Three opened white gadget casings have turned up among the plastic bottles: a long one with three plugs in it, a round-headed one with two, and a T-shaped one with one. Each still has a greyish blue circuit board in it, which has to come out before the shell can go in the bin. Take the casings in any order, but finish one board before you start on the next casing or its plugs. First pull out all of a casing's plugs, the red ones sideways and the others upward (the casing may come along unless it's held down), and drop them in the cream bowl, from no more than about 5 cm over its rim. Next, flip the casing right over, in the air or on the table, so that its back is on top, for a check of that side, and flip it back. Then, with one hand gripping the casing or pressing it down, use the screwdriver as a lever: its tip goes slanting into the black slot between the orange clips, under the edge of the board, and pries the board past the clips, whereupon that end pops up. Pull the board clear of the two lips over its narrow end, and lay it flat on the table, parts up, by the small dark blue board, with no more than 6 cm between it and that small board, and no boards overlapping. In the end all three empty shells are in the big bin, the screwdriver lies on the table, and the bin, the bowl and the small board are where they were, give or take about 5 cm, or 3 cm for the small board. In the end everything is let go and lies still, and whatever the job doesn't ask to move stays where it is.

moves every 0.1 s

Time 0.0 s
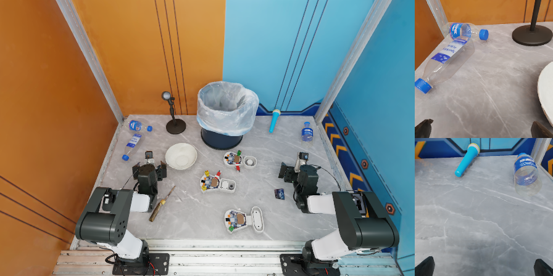C551 R598703379514542590599500484093 L435699380474535590596517521093

L502504494494500501500
L504508488488500503500
L518501482482508507489
L533490480479515511489
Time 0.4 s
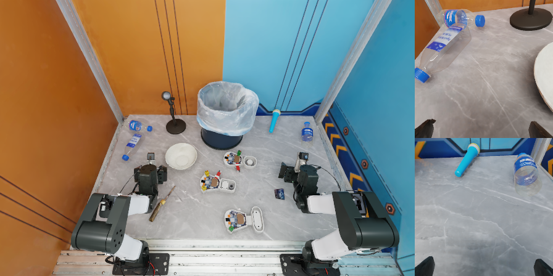C551 R598703379514542590599500484093 L438701376476544587596522515086

L551488479476528516493
L563495475471537520500
L567508469466542523500
L568512465464545524500
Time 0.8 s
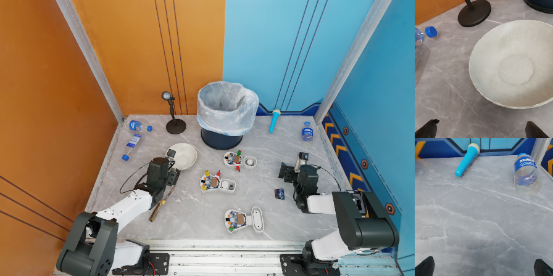C551 R598703379514542590599500484093 L458695372498560580590537475083

L566510463464545524500
L564508463464545524500
L562510461463545525500
L559510458463545525500
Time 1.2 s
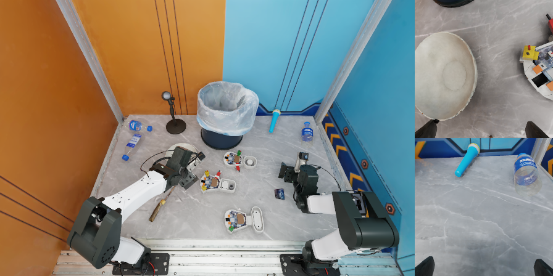C551 R598703379514542590599500484093 L482695365513582555558539428083

L556507456462545526500
L553504454461545526500
L553501458462544526500
L551499460463543525500
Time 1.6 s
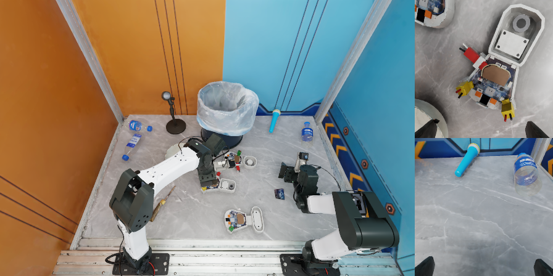C551 R598703379514542590599500484093 L506694360510597522512521403083

L549506471471536520500
L546513480479529515500
L527523487487517509500
L515529493493509505500
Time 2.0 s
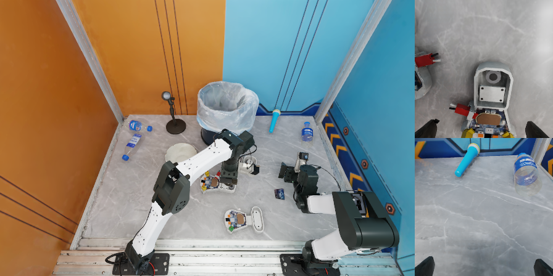C551 R598703379514542590599500484093 L525699359504600507484507402083

L498524489494504504500
L493518488494502504500
L492513489494501504500
L493507491495501503500
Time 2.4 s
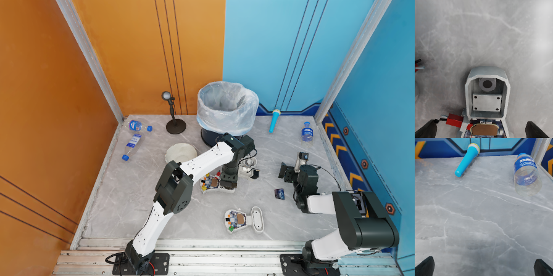C551 R598703379514542590599500484093 L525703358502600505482505402083

L494505492495501503500
L494505491495501503500
L494505491495501503500
L494505491495501503500
L494505491495501503500
L494505491495501503500
L494505491495501503500
L494505492495501503500
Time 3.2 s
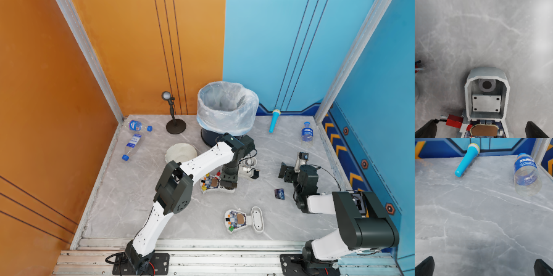C551 R598703379514542590599500484093 L525703358503600504482504402083

L495505493496500503500
L496504495497500503500
L497503496
L497502497
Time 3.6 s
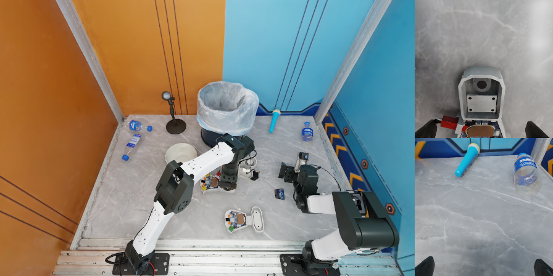C551 R598703379514542590599500484093 L524704357501600502482502402083

L498501498
L497501498
L498501498
L497501498
L498501498
L498501499
L498501498
L498501499
L498501499
L498501499
L498501498
L501505502500500499500
L504510505502500498500
L504521506
L503528506
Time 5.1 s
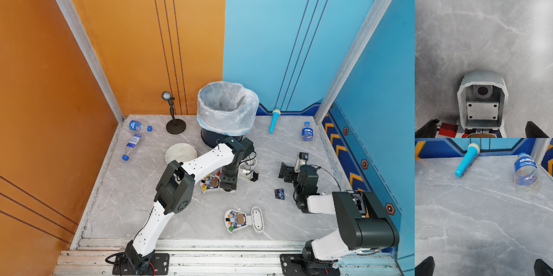C551 R598703379514542590599500484093 L525708357502600502481503402083

L501530505
L500530503500500500500
L498524502
L498518501499500501500
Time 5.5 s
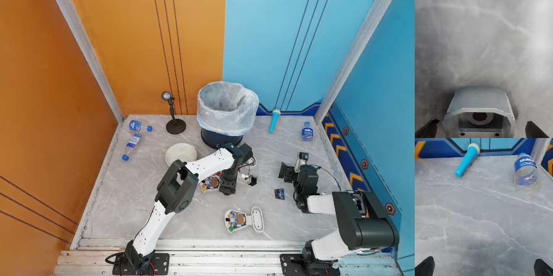C551 R598703379514542590599500484093 L524716357501600502481502402083

L497510501499500501460
L498506501499499501460
L497504501500499501460
L497504501499499501460
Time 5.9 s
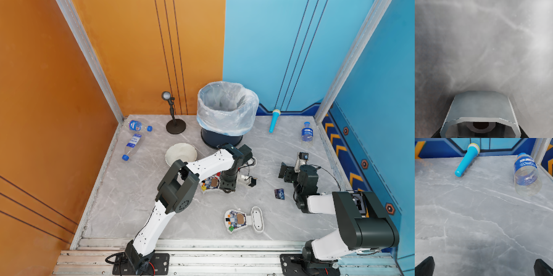C551 R598703379514542590599500484093 L524717357501600501481502402054

L497504501499499501460
L497504501499499501460
L497503501
L497504501
L497503501
L497503501
L497503500
L497503500
L497503501
L497503500
L497503501
L497503501
L497503501
L497503500
L497503501
L497503501
L498503500
L498503500
L497503501
L497503501
L498503500
L498503500
L497503500
L497503501
L497503501
L497503500
L497503500
L494497497498499502490
L490491494497498504490
L492477495498495503490
L495463496499491501490
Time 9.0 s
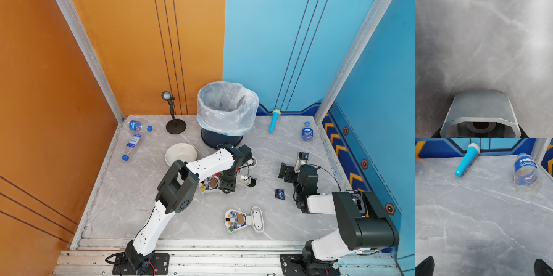C551 R598703379514542590599500484093 L523716356499600499482499402054

L500465494503483497490
L504471491506476494490
L500489485505478495490
L499498485505483495490
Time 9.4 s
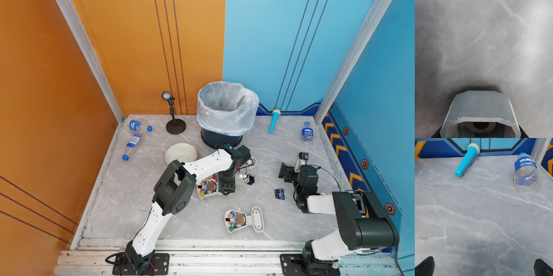C551 R598703379514542590599500484093 L521715353499600499500499400054

L502498489505491496490
L503496493504497497490
L502492496503499498529
L501492495502500499529
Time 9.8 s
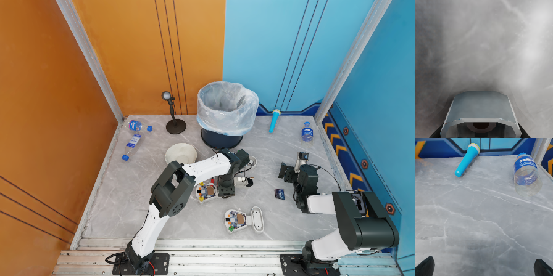C551 R598703379514542590599500484093 L520717351499600500504500400068

L499491494501500500525
L499488494501500500500
R501505497497500500500 L497477491500500502500
R501509495495501500500 L493467488498499503500
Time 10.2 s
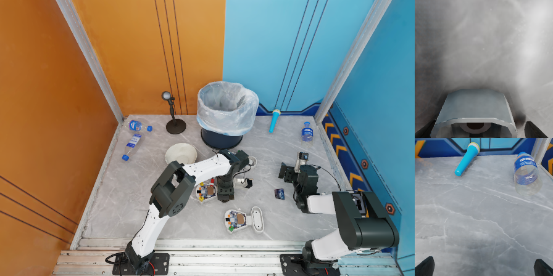C551 R598704379514542590599500484093 L519718350498600499504499400081

R494503492493498500500 L495449492500497501500
R487494490492496499500 L500433497502495499500
R467477487495483499488 L492429506506484494460
R447465487498471499488 L481431511508475490460
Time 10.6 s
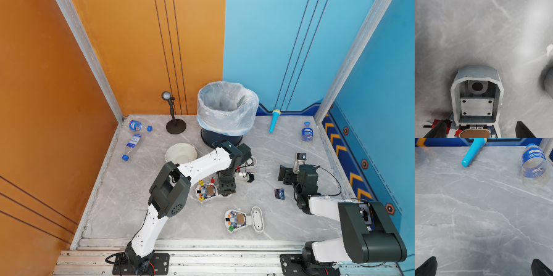C551 R593701375508548588600499492085 L519704350499600499510499400053

R429472479499456498494 L455442513507463489476
R418484472498445497500 L435453518506453489500
R415498465496441496500 L426464517505452491500
R415502461495439496500 L430469515506454492500
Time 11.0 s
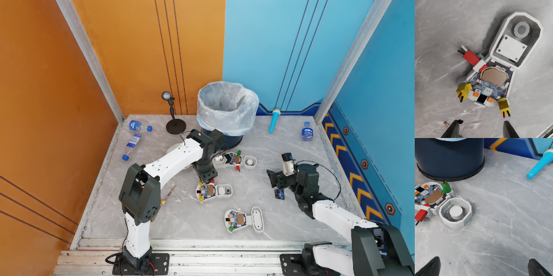C551 R571696369467550581592498539082 L497692355505600504551501414041

R417499459496439497500 L451475511506467493500
R420497459497439498500 L468479507505478494500
R422501457495440498500 L486485504505489496500
R425505454493440497500 L496489501504495497500
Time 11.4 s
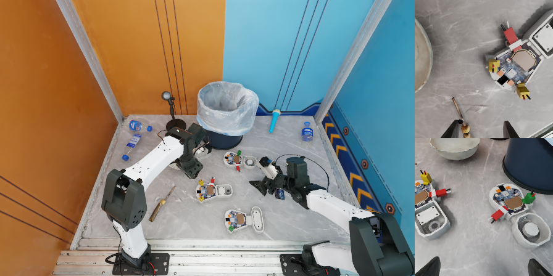C551 R547696360431554548555497583082 L485688358507600507569501428041

R427502457494443498500 L500490500504498497500
R431500461495446499500 L501489500504498497500
R442506473497457500500 L501489500504499498500
R452513482499467500500 L501489500504499498500
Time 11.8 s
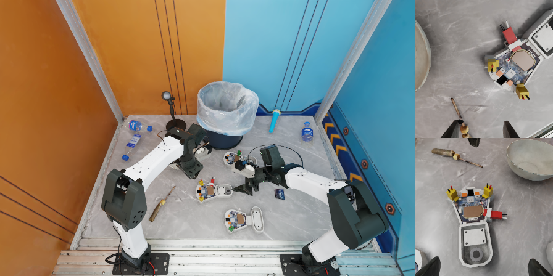C551 R524697355418557508508497600082 L486689358507600507569500428041

R471522487498481500500 L501489500504498498500
R484526490497491501500 L501489500504498498500
R494519490496496501500 L501489500504498498500
R498513490495497501500 L501489500504499498500
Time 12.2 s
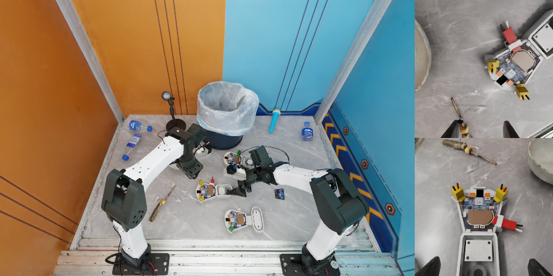C551 R519704354419558500499498600082 L486689358507600507570500428041

R499509488495497501500 L501489500504499498500
R499507488495497501500 L500490500504499498500
R499506488495498501500 L500491500504499498500
R499506488495497501500 L501492500503499499500
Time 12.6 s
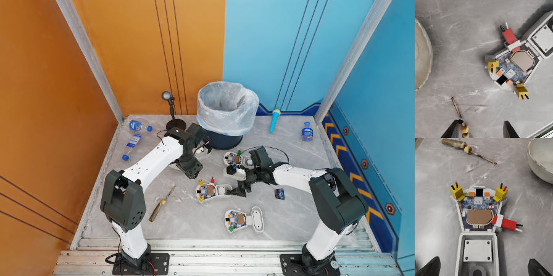C551 R518704354419558500499497600082 L486688358508599508570500428041

R500506487494497501500 L501493500503499499500
R500506488494497500500 L501493501503499499500
R500505488494498500500 L500493501503499499500
R500505488494498500500 L500493501503499499500
R500505488494498500500 L500493501503499499500
R500505488495497501500 L500493501503499499500
R500505488495497501500 L500493501503499499500
R500505488495498500500 L500493501503499499500
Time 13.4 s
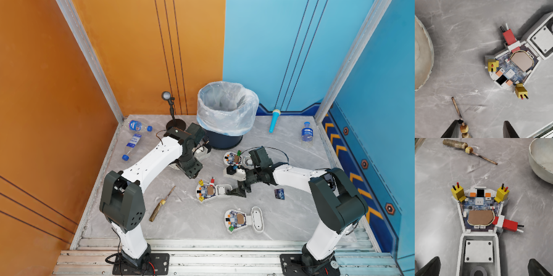C551 R518704354418558500498498600082 L486687358508599509570501429041

R500506489495498500500 L500495501
R500506489495498500500 L500498500
R500505490495498500500
R501505490495498500500
R501505491495498500500
R501505490495498500500
R501505490495498500500
R501505491495498500500
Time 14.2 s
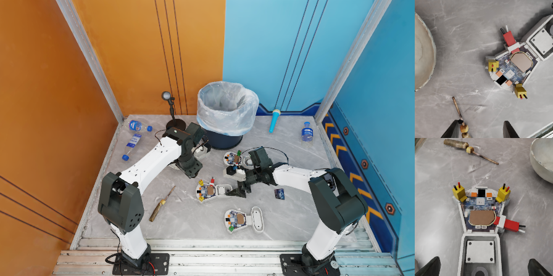C551 R518704353418558499498498600082 L486686358509599510571501429041

R501505491495498500500
R501505491495498500500
R501505491495498500500
R500504491496498500500
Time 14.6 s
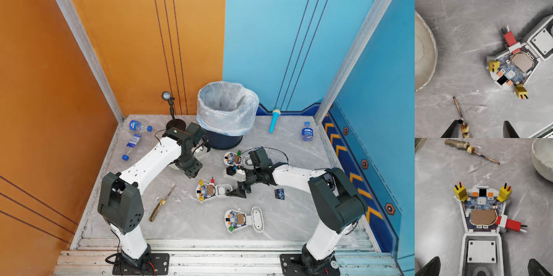C551 R518705353418558498497499600082 L485686358509599511571502429041

R500504492496499500500
R500503493497499500500
R500503493497499500500
R498505497499499501500 L507506506502500499500
R495507501501500502500 L515512512504500497500
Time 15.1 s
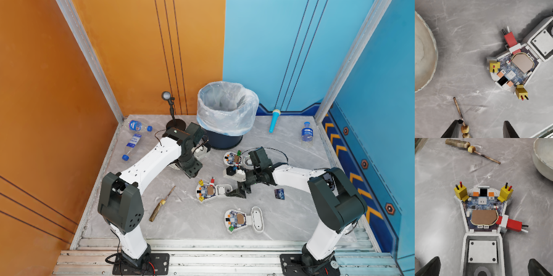C551 R518705353418558498497499600082 L486686359509599512571502430041

R491517502 L521525513504500497500
R488525502501501502500 L526536513503501498500
R490530500 L520543508500501500500
R492531499499501501500 L513545505498501501500
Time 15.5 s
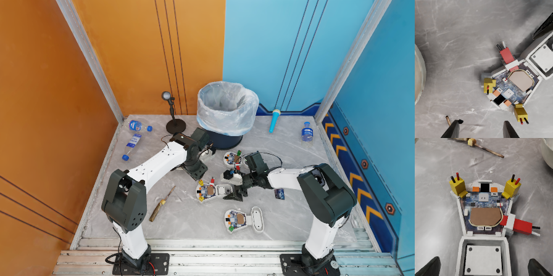C551 R515713352418557497496500600082 L491695360511598514570502429041

R496526500 L506537502497500502500
R497523501500501500500 L503527501497500502500
R499518499499501499500 L503518501
R500514498 L502514499
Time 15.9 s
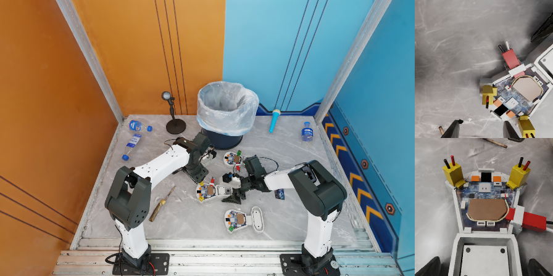C551 R514719352417555497496500600082 L491700360510599513571502429041

R502513498498501498460 L502512498497501502500
R503514496498501497460 L502511498497501502500
R504514497498501496460 L502510499497501501500
R504514497498502496460 L502510499497501501500
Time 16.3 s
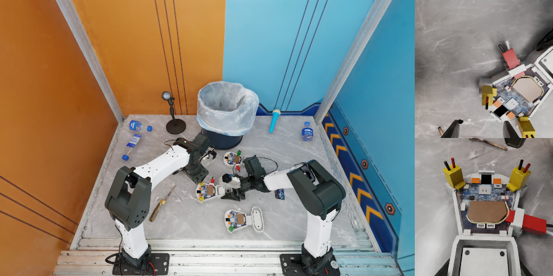C551 R514719352416554496496500600054 L491701360510599513571502429041

R505514497498502495460 L502510499497501501500
R505514497498502495460 L502510499497501501500
R506516496497502494490 L502510499497501501500
R508518495497502493490 L502509499
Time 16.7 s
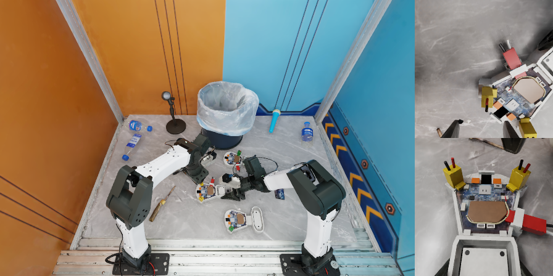C551 R514719352416554496496500600054 L491702360509599511571502429041

R512523493495503490490 L502505500
R516527492493505486490 L502501500
R520532490492506484490 L502499500
R523535488490506481490 L502499500
R524536488490506481490 L502499500
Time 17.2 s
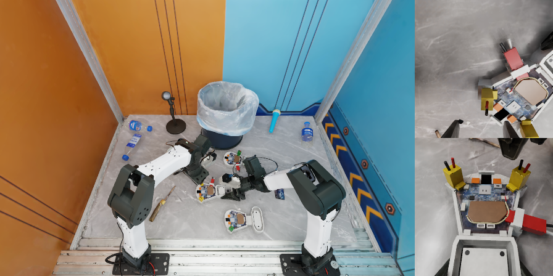C551 R514719352416554496496500600054 L491703360508599510570501429041

R525537487489507480490 L502499500
R524536487490507481490 L502499500
R524536487490507481490 L502499500
R524536487490507481490 L502499500
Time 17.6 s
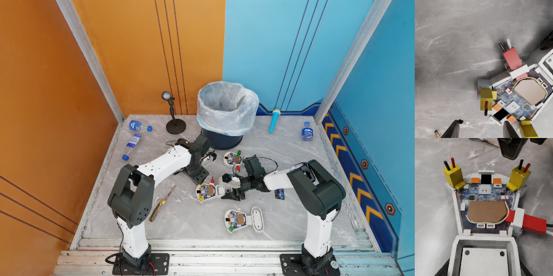C551 R514719352416555496496500600054 L491703360509599510570501429041

R524536487490507481490
R524536488490507481490
R524536487490507481490
R524536487490506481490
R524536487490507481490
R524536487490507481490
R524536487490507481490
R524536487490507481490 L502502503502500500500
R524536487490507481490 L504504506
R524536487490507481490 L506510507
R524536487490507481490 L506516507502500500500
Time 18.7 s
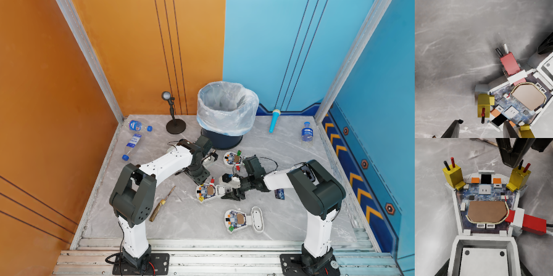C551 R514719352416555496496500600054 L493705360509599510570501428040

R524536487490507481490 L505517505
R524536487490507481490 L503516503501500500500
R524536487490507481490 L499514499499499501460
R524536487490506481490 L496512496498499502460
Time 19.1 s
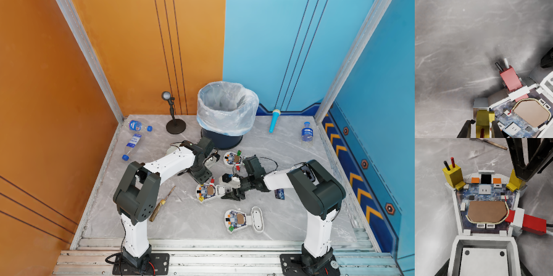C551 R514719352416555496496500600054 L495708362511599512569501428015

R524536487490507481490 L495509495498499502482
R524536487490507481490 L495508495498499502489
R524536487490507481490 L495508495498499502489
R524536487490507482490 L495508495498499502489
R524536487490507482490 L495508495
R524536487490507482490 L495508495
R524536487490507481490 L495508495
R524536487490507481490 L495508495
R524536487490506482490 L495508495
R524536487490507482490 L495508495
R524536487490507481490 L495508495
R524536487490507481490 L495508495
R524536487490506482490 L495505495
R524536487490507482490 L494502494
R524536487490507482490 L495494495499499501490
R524536487490507481490 L496487496
R524536487490507481490 L495478495
R524536487490506482490 L495469495
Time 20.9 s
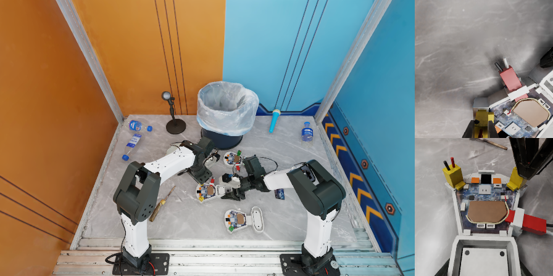C551 R514719352416555496496500600054 L495707362510599511569501428012

R524536487490507482490 L492459492498499502490
R524536487490507482490 L489451489497498502490
R524536488490507482490 L484448496497492501490
R524536487490507482490 L481447506498486498490
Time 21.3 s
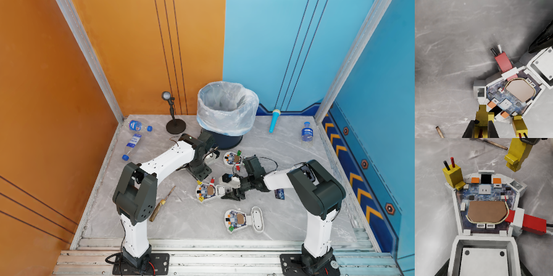C551 R514719352416555496495500600054 L494698361508599507570500429012

R524536488490507482490 L473453530501472494490
R524536487490507482490 L463462549502461490490
R524536488490507482490 L456474561502456489490
R524536487490507482490 L455485565501456489490
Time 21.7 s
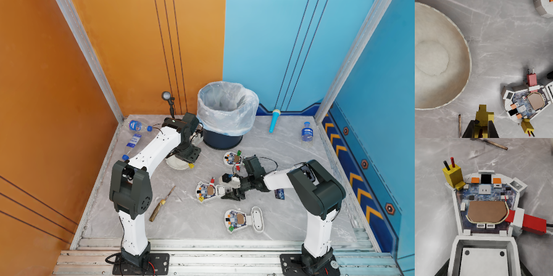C551 R514719352416555496495500600054 L482688377512598514591495458012

R524536487490507482490 L462497558501467491490
R524536488490507482490 L468502552503477493490
R524536488490507482490 L477505538503488496490
R524536488490507482490 L484506531504495497490
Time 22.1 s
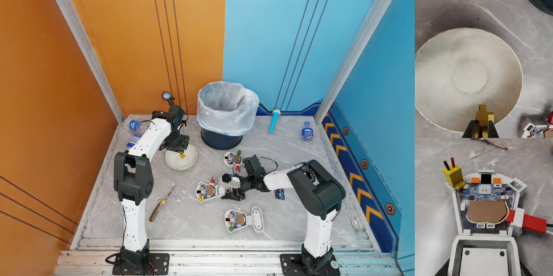C551 R514719352416555496495500600054 L471693392512598515598491481012

R524536487490507482490 L490501521504498498529
R524536487490507482490 L494495514504498498529
R524536488490507482490 L496489509503498498523
R524536487490507482490 L497487506503498498500
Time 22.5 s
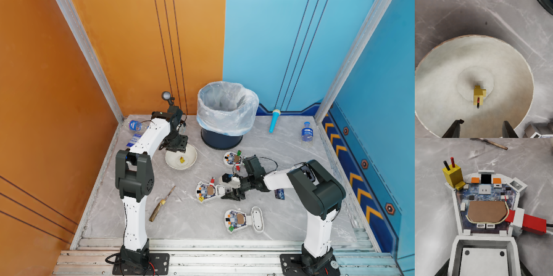C551 R514719352416555496495500600054 L469696394512598515598491482039

R524536487490507482490 L499479497501494498500
R524536488490507482490 L501472487500489499500
R524536487490507482490 L510468471497476498500
R524536488490507482490 L517462458496465498500
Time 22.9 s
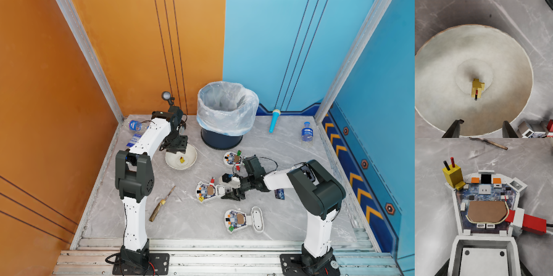C551 R514719352416555496496500600054 L470695390511599512599490494039

R524536487490507482490 L527469439493454498500
R524536488490507482490 L531479429489445498500
R524536488490507482490 L531492424485441498500
R524536488490507482490 L530499426484440498500
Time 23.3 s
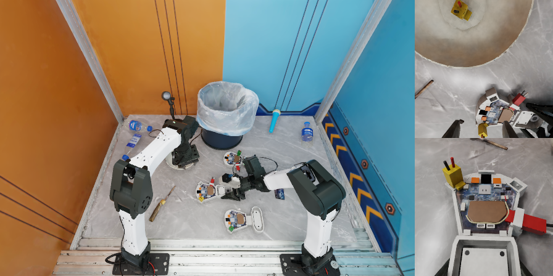C551 R514719352416555496496500600054 L481691371508600504594491532039

R524536487490507482490 L530502430485444498500
R524536487490507482490 L531501434487449497500
R524536488490507482490 L527504452492463496500
R524536488490507482490 L521508468496474496500
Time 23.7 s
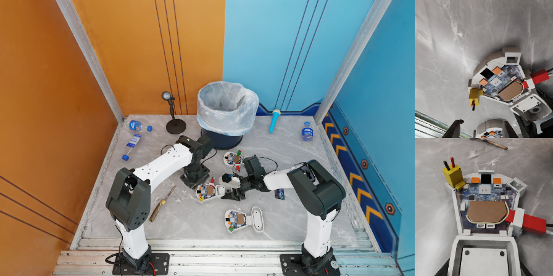C551 R514719352416555496496500600054 L491697347507599491571501571039

R524536487490507482490 L512513485499486497500
R524536488490507482490 L505516494501494498500
R524536488490507482490 L501510497501497499500
R524536487490507482490 L499506495500498500500
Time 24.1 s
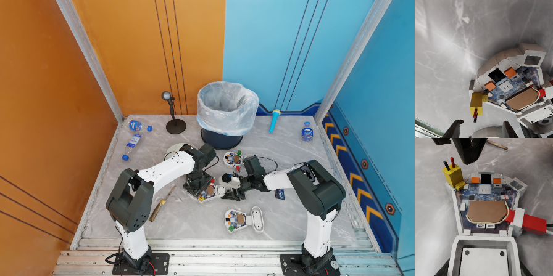C551 R514719352416555496496500600054 L492704344508599490566502575039

R523536487490507482490 L499500496
R524536488490507482490 L498498496
R524536488490507482490 L498496497
R524536488490507482490 L497496496
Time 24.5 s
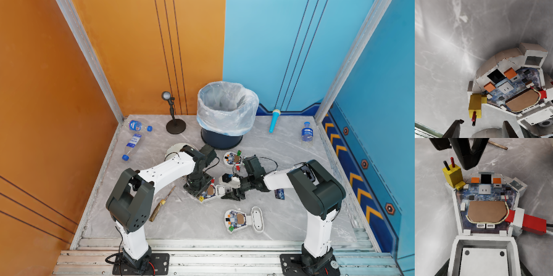C551 R514719352416555496496500600054 L492705344509599491565501576039

R524536487490507482490 L497496496
R524536487490507482490 L497496496
R524536488490507482490 L497495496
R524536488490507482490 L497495496
R524536488490507482490 L497495496
R524536487490507482490 L497495496
R523536487490507482490 L497495496
R524536488490507482490 L497495496
R524536488490507482490 L497495496
R524536487490507482490 L498495497
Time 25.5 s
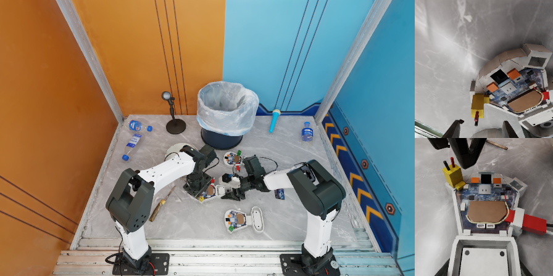C551 R514719352416555496496500600054 L492705344508599490564502576039

R524536487490507482490 L499496498
R524536488490507482490 L499497499
R524536488490507482490
R524536487490507482490
R524536488490507482490 L502501502501500498500
R524536488490507482490 L504504504502500498500
